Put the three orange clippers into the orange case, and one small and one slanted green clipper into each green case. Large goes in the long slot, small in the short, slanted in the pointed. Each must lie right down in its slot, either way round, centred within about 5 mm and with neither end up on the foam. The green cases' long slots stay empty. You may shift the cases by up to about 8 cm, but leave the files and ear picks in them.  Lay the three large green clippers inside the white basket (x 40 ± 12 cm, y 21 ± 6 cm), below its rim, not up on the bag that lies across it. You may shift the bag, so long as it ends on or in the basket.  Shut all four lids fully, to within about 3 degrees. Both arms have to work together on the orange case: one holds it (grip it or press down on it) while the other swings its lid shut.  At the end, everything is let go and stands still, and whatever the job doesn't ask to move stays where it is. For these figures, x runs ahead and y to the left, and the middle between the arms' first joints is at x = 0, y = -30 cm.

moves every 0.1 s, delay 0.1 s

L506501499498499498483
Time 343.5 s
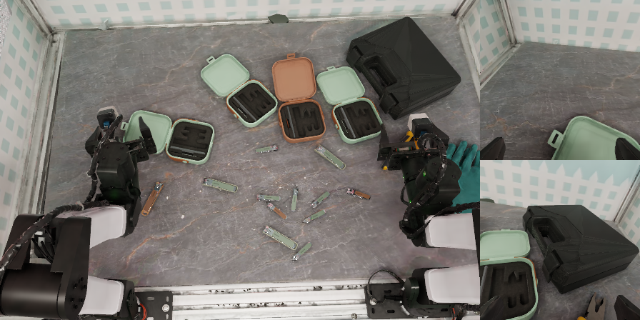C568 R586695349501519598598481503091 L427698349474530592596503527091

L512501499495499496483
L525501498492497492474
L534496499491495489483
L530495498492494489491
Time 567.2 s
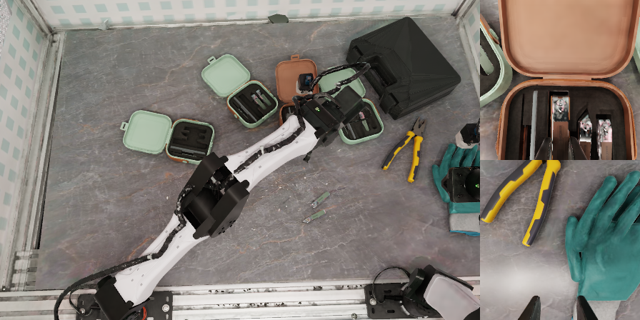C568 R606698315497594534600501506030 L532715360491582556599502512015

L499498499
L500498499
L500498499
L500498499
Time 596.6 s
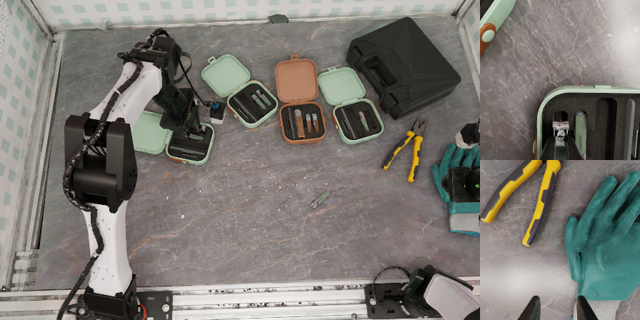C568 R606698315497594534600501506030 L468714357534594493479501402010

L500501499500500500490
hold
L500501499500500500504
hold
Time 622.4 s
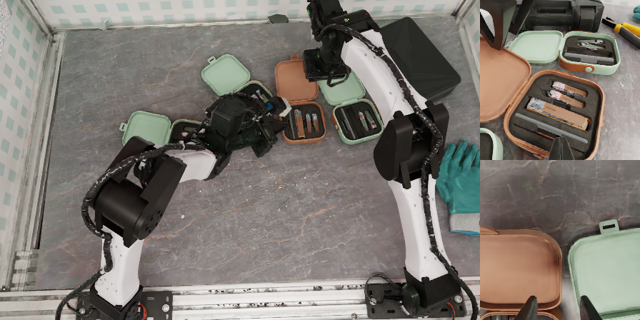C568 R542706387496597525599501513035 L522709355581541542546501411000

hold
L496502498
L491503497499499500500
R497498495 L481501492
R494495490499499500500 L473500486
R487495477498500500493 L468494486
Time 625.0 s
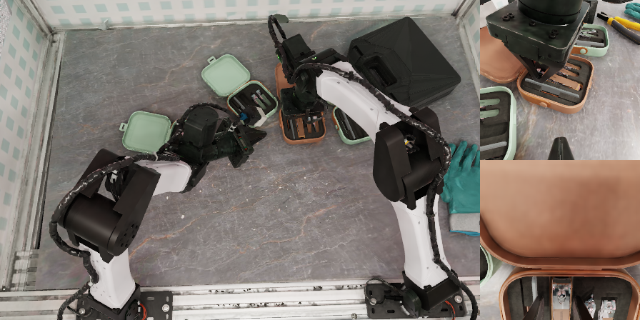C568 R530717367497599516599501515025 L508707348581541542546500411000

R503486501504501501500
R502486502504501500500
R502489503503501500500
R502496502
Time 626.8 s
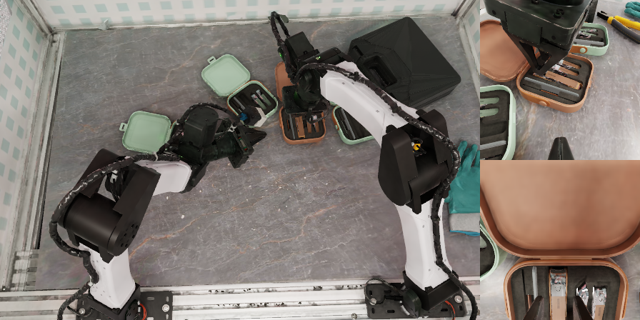C568 R531713367496598519599501514025 L508708347581541542546499411000

R500510501
R499510502
R499509502
R499508502
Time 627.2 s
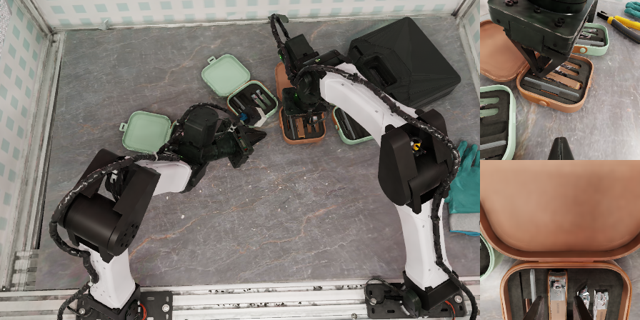C568 R531715366496598519599501514025 L508708347581541542546499411000

R500507501
R500506501
R500506501
R500506501
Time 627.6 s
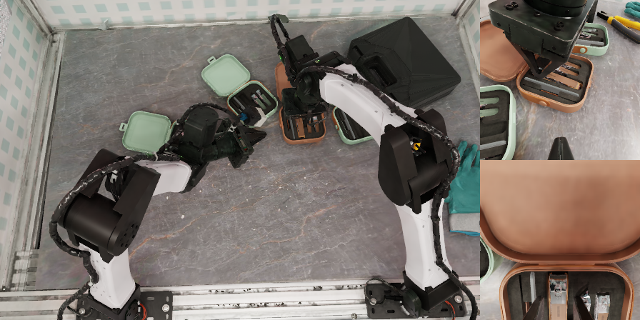C568 R531715367496598520599501514025 L508708347581541542546499411000

R500506500
R500506500
R500506500
R500505500
R500505499
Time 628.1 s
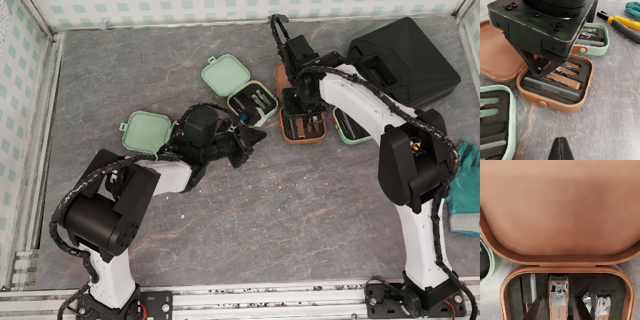C568 R531716367496598520599501514025 L508708347581541542546499411000

R500504499
hold
hold
hold
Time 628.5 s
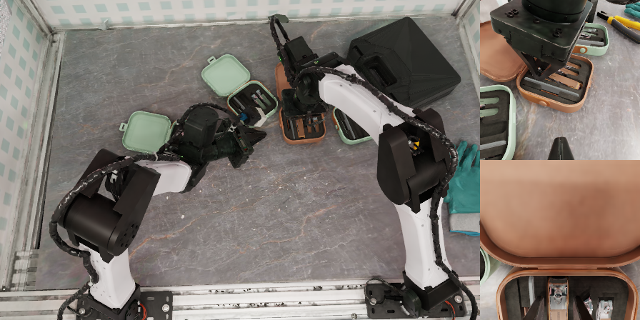C568 R531717367496598520599501514025 L508708347581541542546499411000

R500500500500500500489
R500500500500500500489
R500500500500500500494
hold
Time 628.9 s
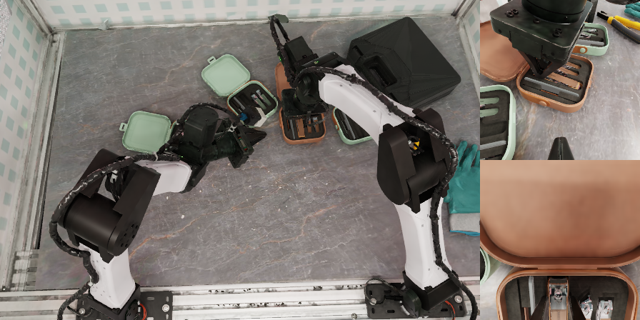C568 R531717367496598520599501514017 L508708347581541542546499411000

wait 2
R500500501
R500500502501500500500
R500500503
R499500503502500500500
R499500503
R499500503
R500500502
R500500502
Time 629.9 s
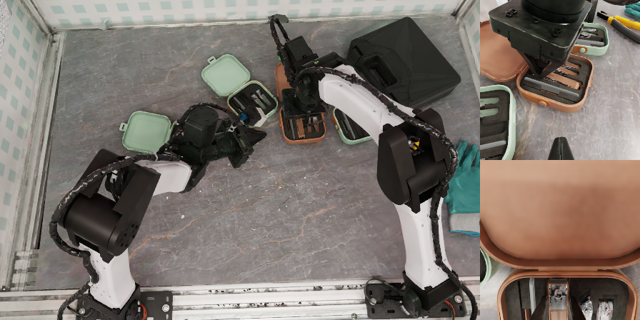C568 R531717367496598520599501514017 L508708347581541542546499411000

hold
hold
hold
hold
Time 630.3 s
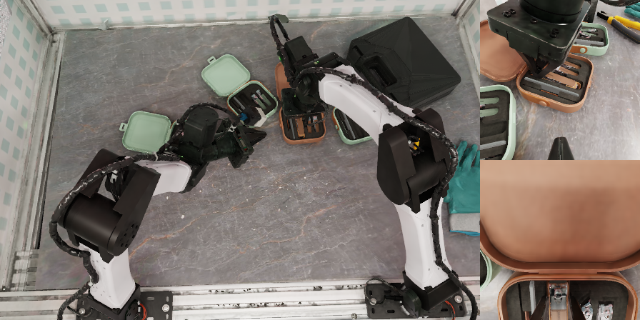C568 R530717368496598521599501513017 L508708347581541542546499411000

hold
R501501499500500500507
R501501499500500500507
R501500499499500500505
hold
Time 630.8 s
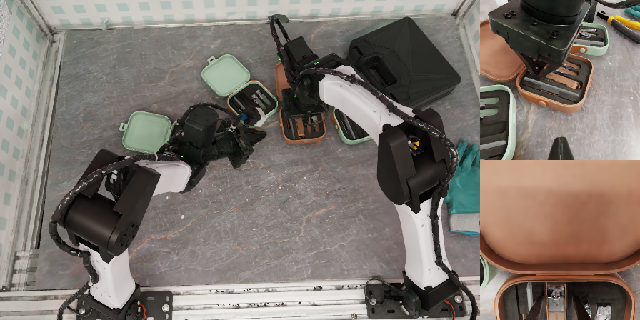C568 R531717368497598522599500513022 L508708347581541542546499411000

R499495498
R499490498
R499477498
R499464498
R500457504
R503458506
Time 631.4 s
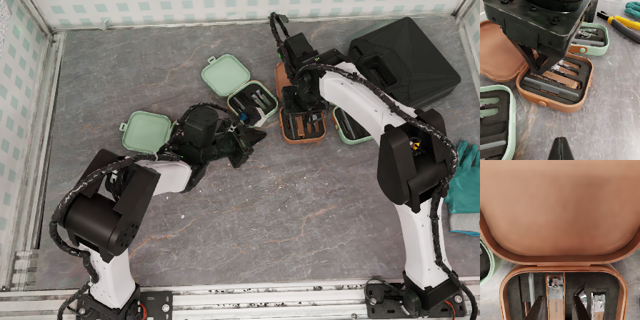C568 R531713368497598521599500513023 L508708347581541542546499411000

R512470514500499501507
R521483522499500500507
R528494531498500500508 L505497502
R531501534497500499505 L509495504501501500500
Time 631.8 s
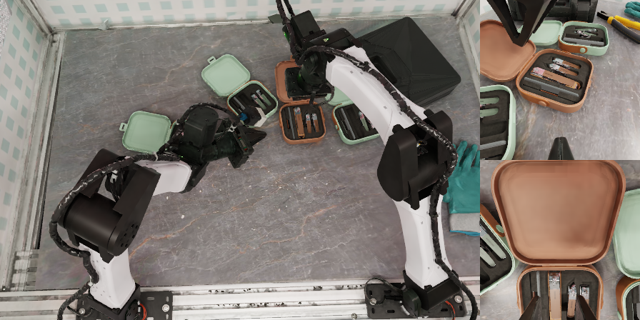C568 R533703375496597525599501512030 L508708347581541542546499411000

R524501525497498500500 L510494506
R515500515497497500500 L519492511
R509500507497496500500 L524494513
R505499506499497501500 L525496514
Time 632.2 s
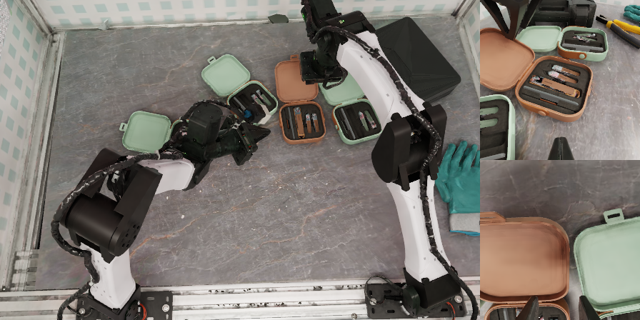C568 R541706385498597524599500510033 L512706349581540542545501411000

R504500504499497501500 L520498511
R505499502 L514503510
R503499502 L511506509498499500500
R502499502 L510508508
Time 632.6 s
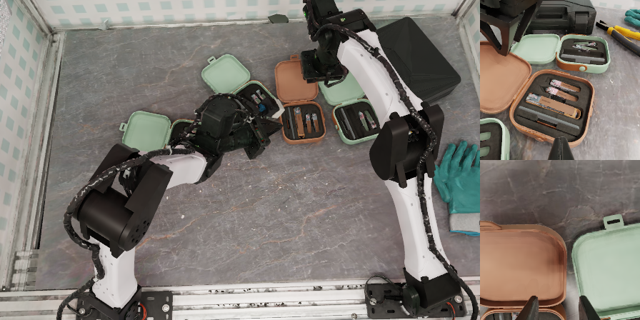C568 R541706386497597523599500512033 L517705352582540541544502410000

R501498502 L510507507
R501499502 L510504507
R501499502 L509502507
R501499502 L507502506
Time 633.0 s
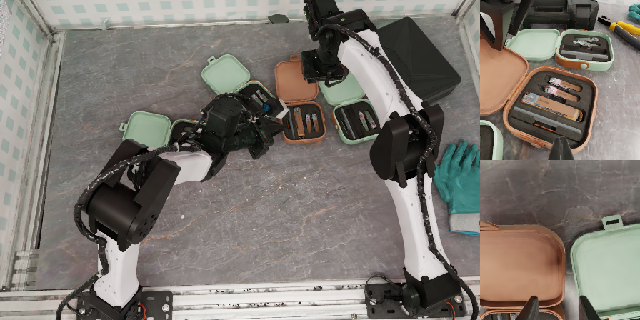C568 R542707386497597523599500512033 L520708353581542540544500410000

R501499502 L505503506
R501499502 L505501505
R501499502 L505498506
R500497502 L505495506
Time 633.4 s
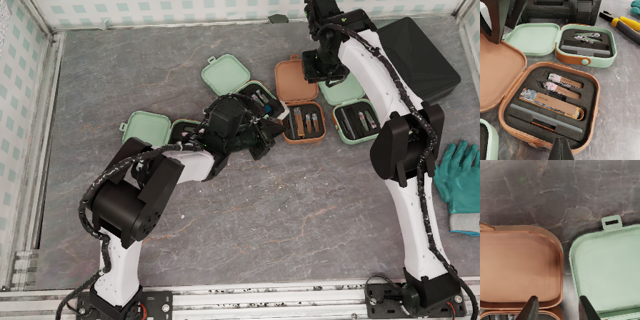C568 R542707386497597522599500513033 L520711353581543540545499411000

R499497501 L505494506503500498500
R498497500 L505494506503500498500
L505494506
L504495505
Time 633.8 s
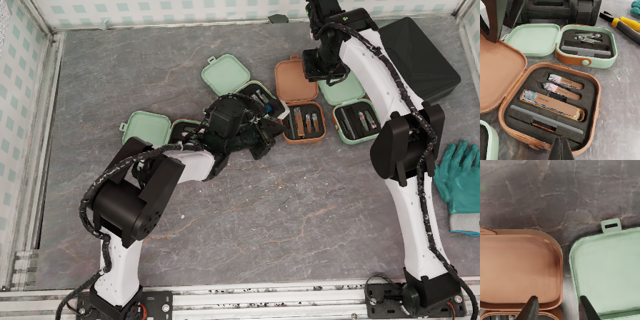C568 R542707387496597523599501513033 L520711353581543540545499411000

L502496503
L501498501
hold
hold
